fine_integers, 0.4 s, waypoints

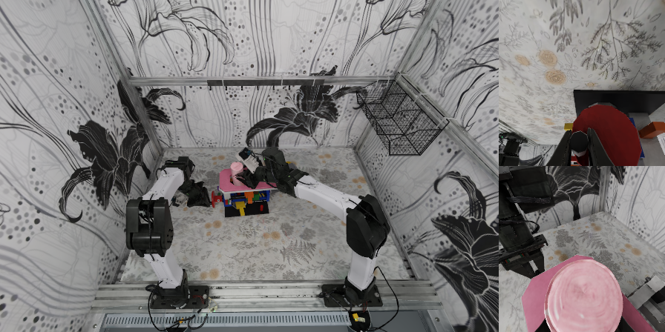R 385 97 237, 39 82 -42, 89 -46 -7, 40. L 325 237 109, 0 -42 -91, 100 6 -2, 14. Camera -129 58 895, 64 0 -77, -1 -100 -1
38538,9680,23668,-19324,-11196,-11771,3962,32529,23717,10889,19178,20537,-4467,1412

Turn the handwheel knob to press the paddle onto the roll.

38522,9746,23689,-19289,-11219,-11843,0,31732,24124,8689,19412,21227,-4790,0
